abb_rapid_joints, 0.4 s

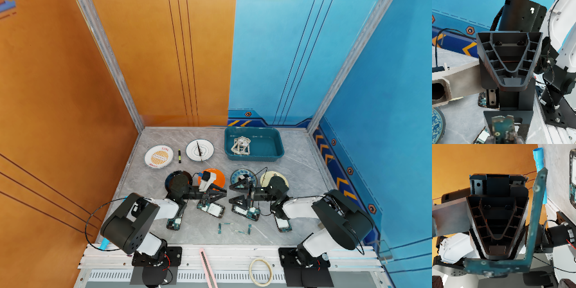R joints 33 89 22 66 -58 106, 199 -3 172, -2 100 -2, -29 -2 -96, 79. L joints -27 86 20 65 63 -16, 204 30 174, 0 -100 -2, -96 -1 28, 14. Camera -125 64 874, 65 0 -76, 1 -100 0
T_ROB_R: MoveAbsJ [33.1,89.4,22.3,66.0,-57.8,105.9], vmax, fine, tool0;
T_ROB_R: g_MoveTo 78.8;
T_ROB_L: MoveAbsJ [-27.4,86.3,20.3,64.6,62.7,-15.8], vmax, fine, tool0;
T_ROB_L: g_MoveTo 14.2;

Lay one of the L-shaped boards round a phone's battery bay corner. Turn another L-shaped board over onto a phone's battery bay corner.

T_ROB_R: MoveAbsJ [35.3,92.3,24.1,68.1,-54.3,107.3], vmax, fine, tool0;
T_ROB_R: g_MoveTo 79.1;
T_ROB_L: g_MoveTo 7.7;
